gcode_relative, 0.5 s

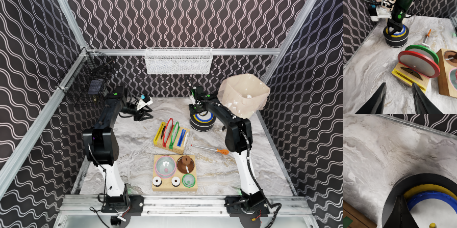R 532 -83 95, 46 14 -87, 29 -96 0, 0. L 412 184 210, 19 -80 -57, -97 -23 1, 44. Camera -130 56 870, 63 1 -77, 1 -100 -1

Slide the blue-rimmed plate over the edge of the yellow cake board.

T1 G91 G1 X-0.1 Y-0.4 Z-0.9
T2 G91 G1 X0.0 Y0.0 Z0.0 A0.0 B0.0 C0.0 S45.1
